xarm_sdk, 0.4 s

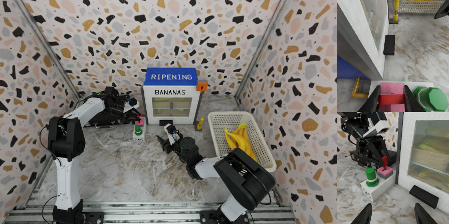R 345 -46 137, 76 63 -15, 64 -77 1, 62. L 465 94 121, 3 -85 -53, -100 -5 1, 33. Camera -60 -57 795, 64 -2 -77, -1 -100 1
right.set_servo_cartesian([344.5, -46.3, 137.4, 177.8, -81.4, 42.0])
right.set_gripper_position(555)
left.set_servo_cartesian([465.4, 94.3, 120.7, 178.8, -58.1, -86.3])
left.set_gripper_position(300)

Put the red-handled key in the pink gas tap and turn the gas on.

right.set_servo_cartesian([316.7, -88.5, 139.6, 178.8, -76.6, 45.4])
left.set_servo_cartesian([466.7, 92.1, 118.9, 177.4, -56.8, -78.9])
left.set_gripper_position(0)
